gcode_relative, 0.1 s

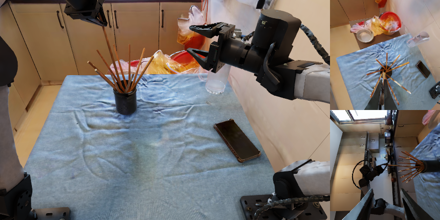R 308 -97 313, 65 76 -2, -2 0 -100, 56. L 434 142 305, 46 -41 -79, -41 -89 22, 5. Camera -195 26 544, 73 -9 -68, -8 -100 4

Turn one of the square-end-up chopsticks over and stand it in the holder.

T1 G91 G1 X0.0 Y0.0 Z0.0 A0.0 B0.0 C0.0 S56.1
T2 G91 G1 X-0.5 Y-1.8 Z-7.9 A-0.2 B-0.2 C0.0 S0.0
